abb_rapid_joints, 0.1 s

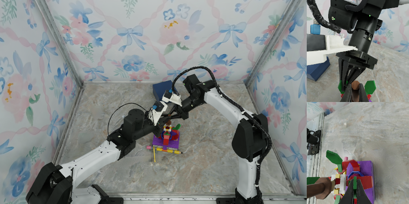R joints 25 118 108 -66 -47 -42, 348 -2 177, -17 73 -66, 92 -13 -38, 3. L joints -38 72 45 15 15 2, 302 12 246, 58 -78 -23, -80 -60 3, 12. Camera -119 70 881, 62 0 -78, 0 -100 0
T_ROB_R: MoveAbsJ [25.3,118.0,107.8,-65.6,-47.3,-41.7], vmax, fine, tool0;
T_ROB_R: g_MoveTo 3.4;
T_ROB_L: MoveAbsJ [-38.5,72.3,44.6,14.6,15.0,2.3], vmax, fine, tool0;
T_ROB_L: g_MoveTo 12.2;

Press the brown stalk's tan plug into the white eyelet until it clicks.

T_ROB_R: MoveAbsJ [25.0,118.1,107.7,-65.1,-47.6,-41.8], vmax, fine, tool0;
T_ROB_R: g_MoveTo 0.0;
T_ROB_L: MoveAbsJ [-38.2,71.9,45.0,13.1,15.2,2.5], vmax, fine, tool0;
T_ROB_L: g_MoveTo 6.0;
